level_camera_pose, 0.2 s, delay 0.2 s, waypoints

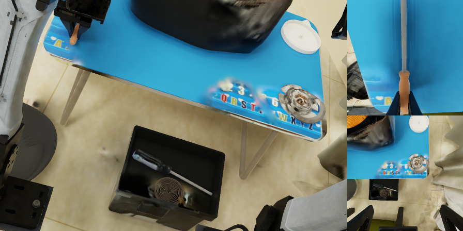R 452 408 520, 6 89 44, 99 0 -13, 95. L 20 685 672, 3 100 2, 99 -2 -15, 13. Camera 988, 25 77 58, 95 -31 0
R613602380506589544599500487095 L505671418503600502599498485013

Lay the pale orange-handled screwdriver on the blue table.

L503672418500600502599500485000
